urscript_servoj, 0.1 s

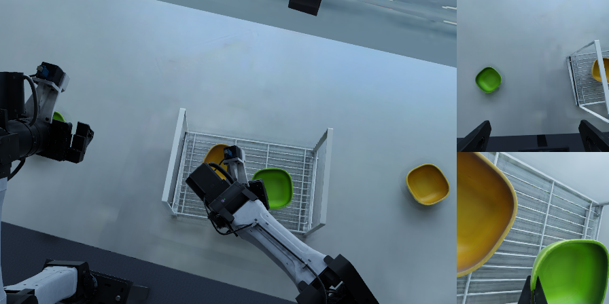R joints 57 119 90 -55 32 30, 300 -13 70, 48 -21 -85, 31 -87 39, 3. L joints 12 75 98 -84 7 12, 269 345 313, 48 -2 -88, -4 -100 0, 95. Camera 59 -15 1057, 31 8 -95, 25 -97 0
servoj([0.9949, 2.0747, 1.5653, -0.9589, 0.5532, 0.5322]) # right
rq_move(247) # right
servoj([0.2102, 1.3170, 1.7050, -1.4730, 0.1277, 0.2143]) # left
rq_move(0) # left

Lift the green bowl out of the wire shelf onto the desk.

servoj([0.9749, 1.9711, 1.7677, -1.2421, 0.5593, 0.5376]) # right
rq_move(255) # right
